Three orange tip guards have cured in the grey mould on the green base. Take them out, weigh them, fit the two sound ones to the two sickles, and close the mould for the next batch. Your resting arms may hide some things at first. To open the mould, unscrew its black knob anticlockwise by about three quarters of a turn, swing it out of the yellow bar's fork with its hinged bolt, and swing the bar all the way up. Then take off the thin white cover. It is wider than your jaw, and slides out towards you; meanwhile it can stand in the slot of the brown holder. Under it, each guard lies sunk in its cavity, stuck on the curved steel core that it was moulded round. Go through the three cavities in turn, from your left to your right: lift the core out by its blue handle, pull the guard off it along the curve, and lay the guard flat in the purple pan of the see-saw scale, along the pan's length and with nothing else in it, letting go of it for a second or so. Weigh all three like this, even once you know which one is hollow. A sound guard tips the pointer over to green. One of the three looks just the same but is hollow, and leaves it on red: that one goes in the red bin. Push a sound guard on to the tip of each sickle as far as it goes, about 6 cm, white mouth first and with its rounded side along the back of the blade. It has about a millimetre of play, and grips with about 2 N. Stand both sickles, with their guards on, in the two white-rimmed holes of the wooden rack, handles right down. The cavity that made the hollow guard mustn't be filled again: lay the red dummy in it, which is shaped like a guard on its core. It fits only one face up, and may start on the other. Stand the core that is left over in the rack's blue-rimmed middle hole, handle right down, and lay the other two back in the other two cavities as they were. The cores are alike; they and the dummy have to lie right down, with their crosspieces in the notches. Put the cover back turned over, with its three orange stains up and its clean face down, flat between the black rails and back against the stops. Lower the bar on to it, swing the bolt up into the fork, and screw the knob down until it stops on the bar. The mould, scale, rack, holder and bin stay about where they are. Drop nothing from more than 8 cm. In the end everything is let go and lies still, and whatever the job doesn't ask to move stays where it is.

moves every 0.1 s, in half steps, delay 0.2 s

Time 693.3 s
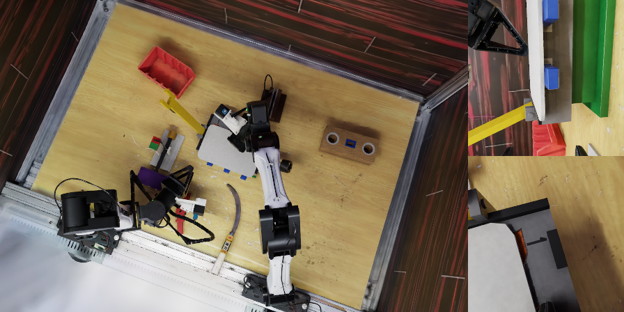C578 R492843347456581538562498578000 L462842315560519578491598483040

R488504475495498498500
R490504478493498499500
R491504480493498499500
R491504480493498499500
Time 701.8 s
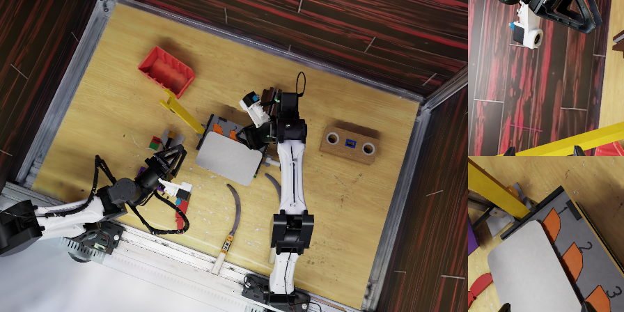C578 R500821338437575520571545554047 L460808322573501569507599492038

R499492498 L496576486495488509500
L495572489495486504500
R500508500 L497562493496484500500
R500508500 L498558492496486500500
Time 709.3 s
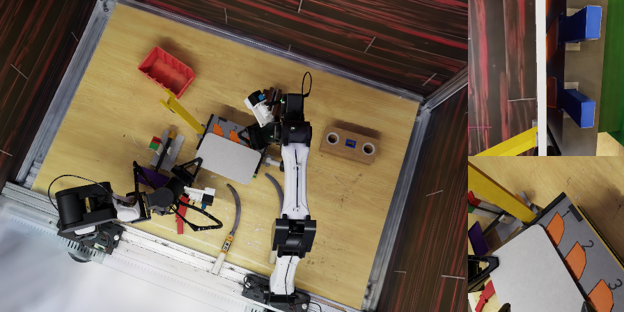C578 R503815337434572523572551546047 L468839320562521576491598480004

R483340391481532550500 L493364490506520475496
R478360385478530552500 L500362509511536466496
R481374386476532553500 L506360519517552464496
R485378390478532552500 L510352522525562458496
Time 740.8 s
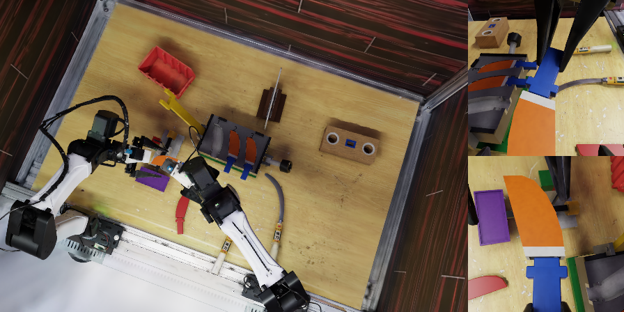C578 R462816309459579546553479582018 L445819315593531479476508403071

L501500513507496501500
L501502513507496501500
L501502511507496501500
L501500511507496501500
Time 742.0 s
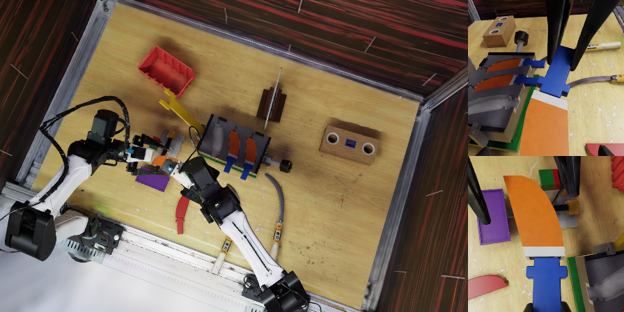C578 R462816309459579546553480582018 L445819317593532483478511403062

L500500500498502501467
L500500500500500500469
L500500500500500500469
L501498502500500500469
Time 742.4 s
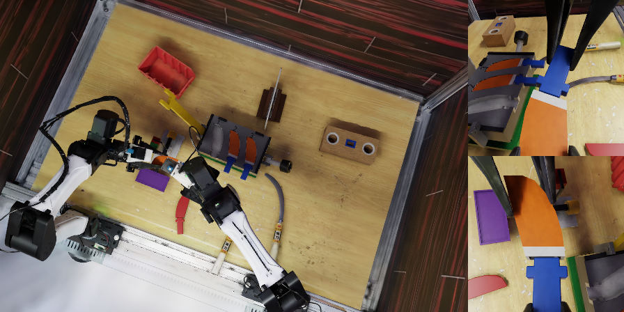C578 R462816309459579546553480582018 L445820316593532483478511403031

R504502498497502497490 L499502503499498503490
R512506497496504495490 L497506508500496504490
R516506497497504493490 L492510510498488505490
R521508497496506491490 L486514513496478506490
R524506500496508491490 L476520511490466507490
R527502505498510492490 L468522512487454506490
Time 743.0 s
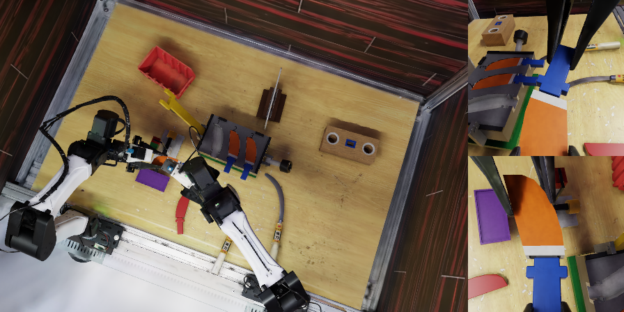C578 R462816308459579545553480582018 L445820316593533483479510403031

R529498511503512492490 L461522516482448504490
R532496516505514491490 L458524519479444503490
R531494521507514490490 L461522520481450502490
R530492523507514492490 L466520518483458501490
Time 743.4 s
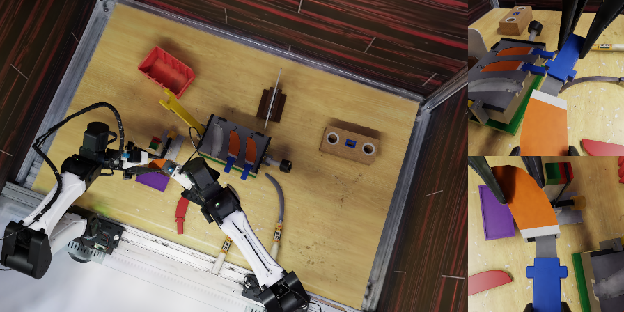C578 R462817307459580543552482583018 L441822315594533498496505400031

R528490522508514494490 L473516517487468501490
R525490521508514494490 L475514513491474500490
R522490519508512494490 L476510511493478499490
R514488516507508497490 L478506505495482498490
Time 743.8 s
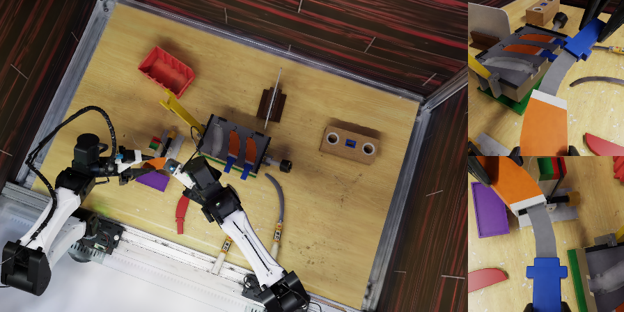C578 R464817308462581545554480582018 L436825316593534513515497401031

R510488513506506499490 L480504505497486497490
R505486511504504500490 L480506505497488499490
R502486508 L486506504497490499490
R499486507 L493504503499494498490
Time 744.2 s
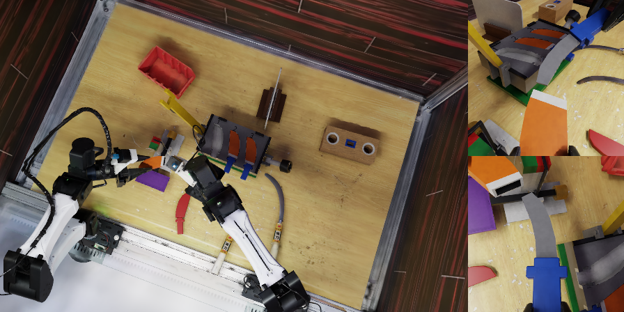C578 R467817310466581548557477579018 L433826316592535519523494403031

R498486505 L495502504
R498486505 L495502504
R498486505 L496500506
R498486505 L497500503
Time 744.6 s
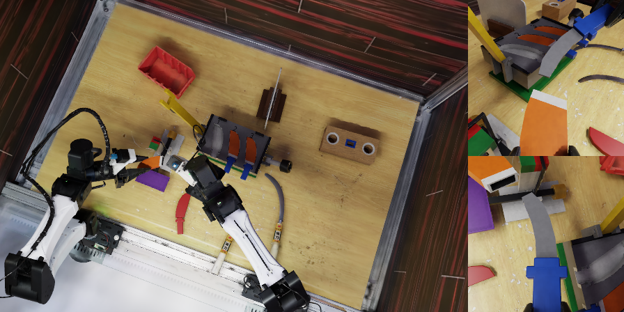C578 R467817310467581548557477579018 L432826316591535521525493403031

R497488503 L498498505
R498494501 L500494504
L500494504
L501496502
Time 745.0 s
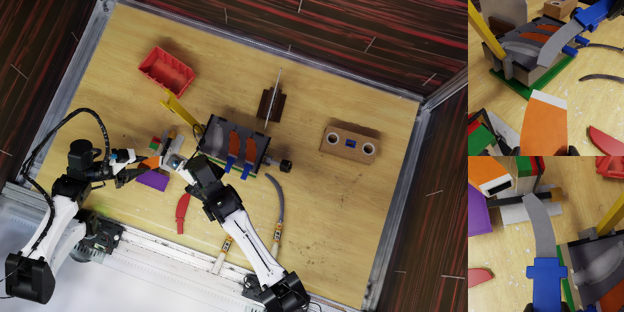C578 R467816311467580549558476578018 L432827316591535521526492404031

hold
hold
hold
R544508486505528502490 L488522483503516521490
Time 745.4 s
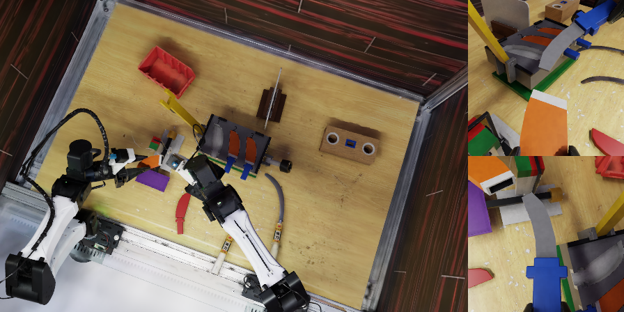C578 R467816311467580550558476578018 L432826317591534522526494404031

R591518472509554505490 L478544466507532539490
R631528460512578508490 L469558452508552547490
R646528464516590510490 L465572437506568548490
R649526480519596513490 L462578421502580534490
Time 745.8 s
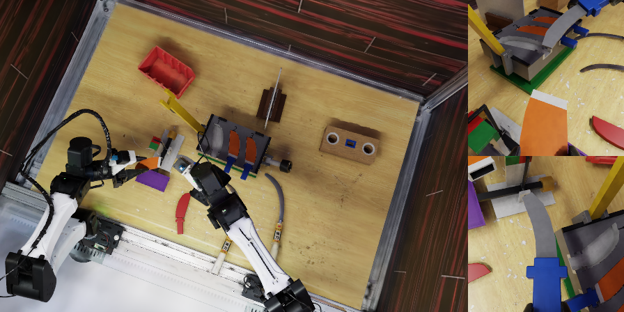C578 R474818307472579555568475569018 L430829316589542517520499402031

R651530484521600512490 L459572411501590522490
R654532487520602511490 L470540426503568507490
R656534486520602511490 L483510444504546500490
R657538483519602509490 L493488461505526496490
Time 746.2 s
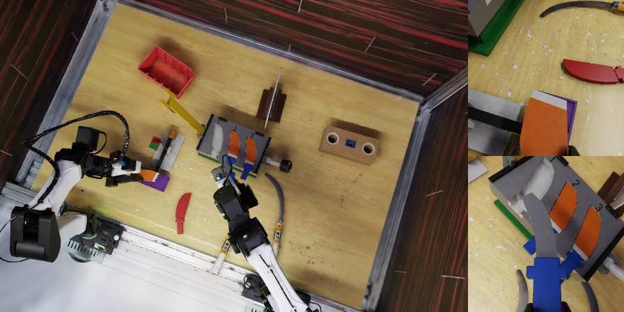C578 R496821301496573568592476531018 L425843310580558487486497401031

R658544481521602508490 L497486475499514498490
R654552476520600506490 L498486481495508498490
R652558472520598504490 L499486483493506499490
R650562471520598504490 L499488483491504500490
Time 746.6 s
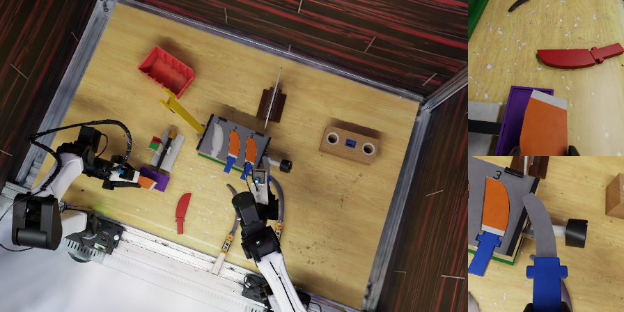C578 R520826298527568568596481480018 L423844306578559480473503404031

R645568471520596504490 L500492485491502500490
R640580469516596506490 L500496487491500500490
R636584466516594506490 L500498491494498501490
R632586466515594504490 L501498497
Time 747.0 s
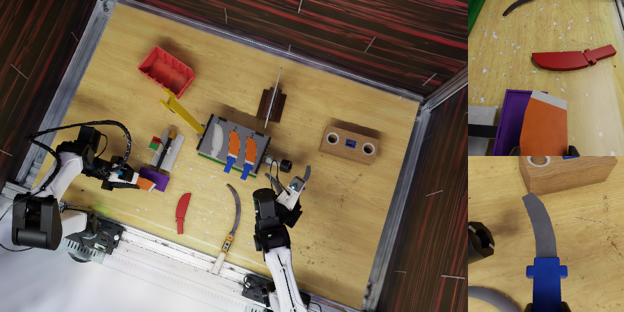C578 R542835294554565553576489436018 L423843305578559477470502405031

R629586465514596502490
R600584470511578499490
R577572480510558498490
R544560491510534493490
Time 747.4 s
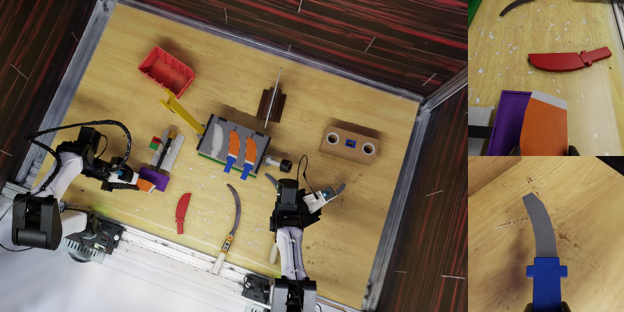C578 R562850290570567525537495407018 L423842304577559476470500404031

R525560493506520493490
R516542491500512491490
R511528482496508491490
R510516474492506493490
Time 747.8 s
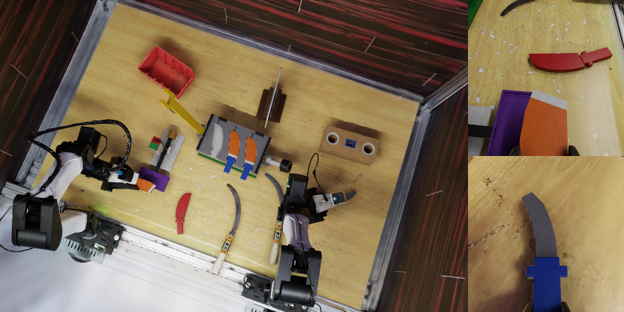C578 R568859290572567517521502402018 L423842304577559476471500404031

R510514469490506492490
R508518464486506493490
R508518464485506491490
R507518466484504494490
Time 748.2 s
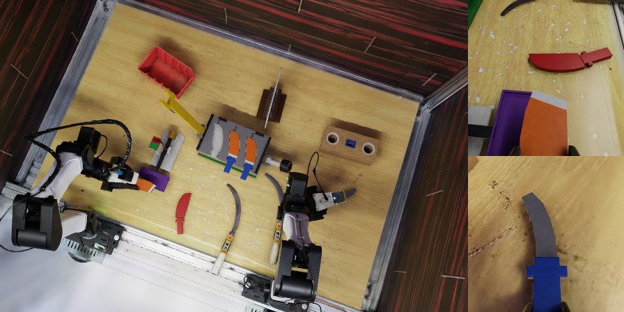C578 R569860292573566519520506402018 L423842304577559476471499404031

R504512476489502496490
R502504486493502499490
R501502493
hold
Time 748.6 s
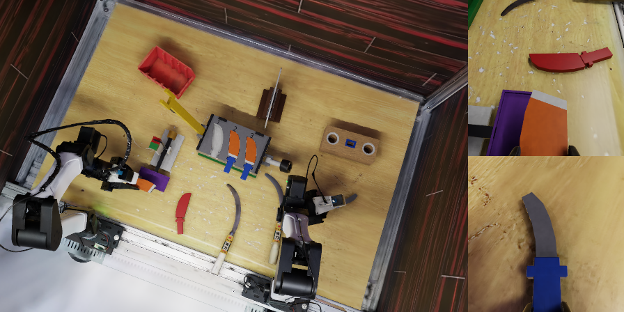C578 R570862288575565514518501402018 L423842304577559477471500404031

hold
hold
hold
hold
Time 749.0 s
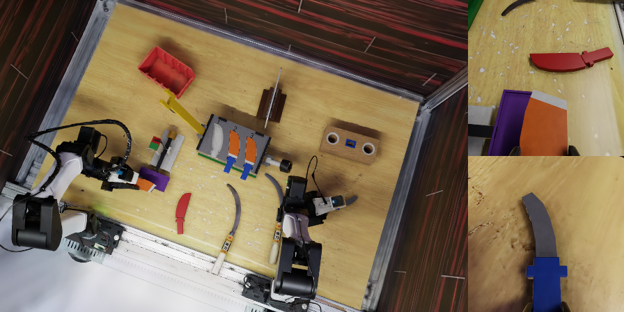C578 R570862287575565512517499402018 L423842304578559477471500404031

R500498504
R500498504
R501498506
R501498506502500499522 L513514509499500498490
R500498504502500499522 L524526520497498497490
R499498503502500499519 L533538529497496497490
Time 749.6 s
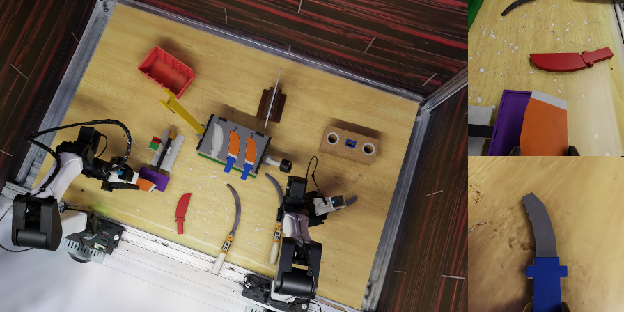C578 R570862287575565512517498402019 L423842304578559477471500404031

L537542534494494496490
R488476499501498506500 L530540532497494497490
R477452497499498512500 L523536527498494496490
R482446499496498530500 L513534518
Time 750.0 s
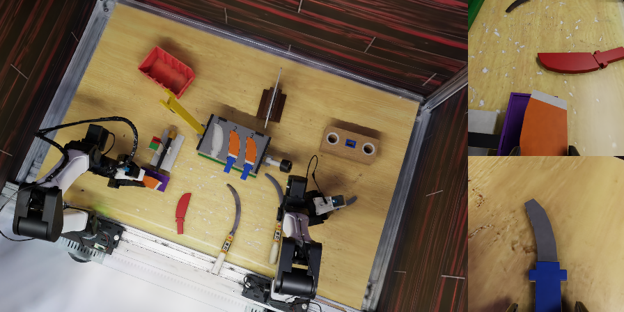C578 R570862287576564512517498401038 L427848307578558476472498404031

R492454502495498546500 L509532509
R499482494487496568505 L505522506
R503504483477494581505 L506514504
R498512486477488590505 L505506502
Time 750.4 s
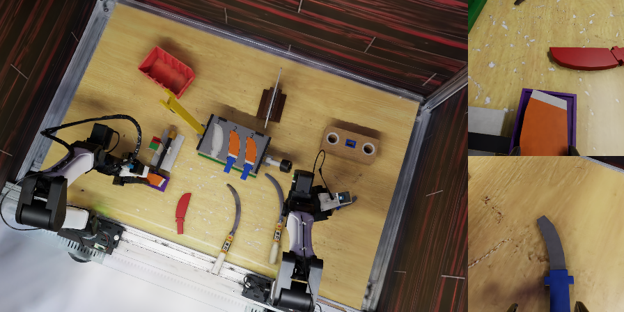C578 R571852290569572512514503401039 L429852310579557478474498403031

R490518492478484596500 L504506498
R482524489478480600500 L503506497
R474522487479480604500 L503506497
R471512489482480605505 L503504497
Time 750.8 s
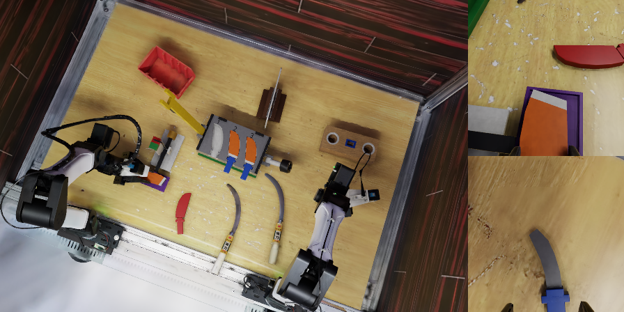C578 R580850290539592506509502400044 L429853311580557479474500403031

R469504490485482606505 L501504497
R457500487488484580500
R441498481493486556500
R432492476495488537500
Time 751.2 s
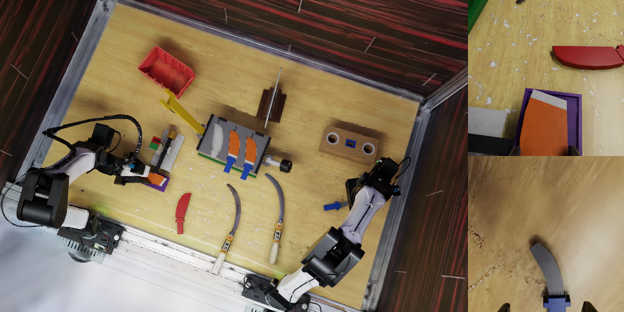C578 R586853292499600500511500401048 L429854310580556478474499403031

R444490488499490527500
R458492495502492519500
R465494496502494514500
R472494497501496513500
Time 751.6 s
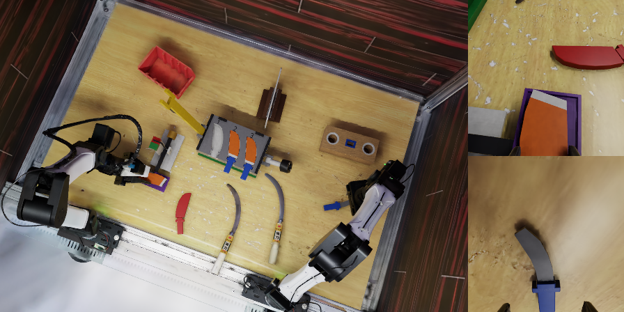C578 R583853289485599496514498401048 L429854310580556478474499403031

R479496498502496508500
R487496500
R495498498
hold
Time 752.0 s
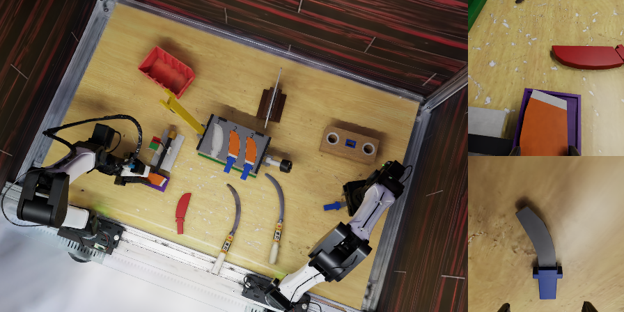C578 R579852289479598496516500401048 L429854310580556478474499403031

R502496499
R504494500
R505494502
R504496500
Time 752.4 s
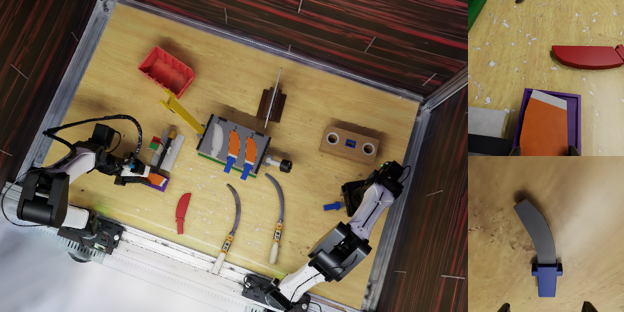C578 R578853289478597496517500401048 L429854310580556478474499403031

R504498500
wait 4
R494526501500500496500 L500500500501500502514
R484554499499498494500 L500500500501500502513
R481566498 L490478502503500507512
